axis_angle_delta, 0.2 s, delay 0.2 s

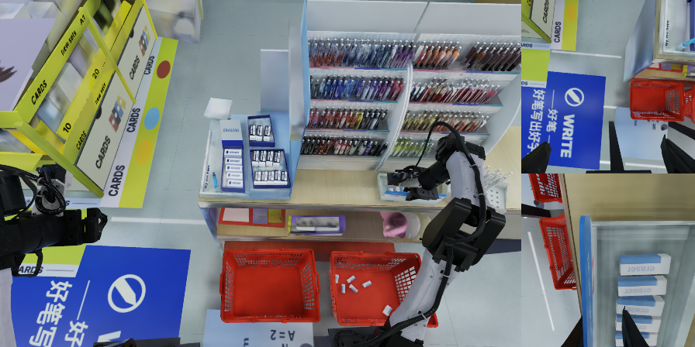R 421 -507 38, 3 15 -99, 99 -14 1, 26. L 273 356 307, 49 -1 -87, 0 -100 1, 92. Camera 47 -8 871, 49 -3 -87, -5 -100 0

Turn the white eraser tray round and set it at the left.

right position: -0.8 -0.4 -1.2; rotation: -0.07 0.96 -0.28 1.8; gripper: 2.7
left position: 0.0 0.0 0.0
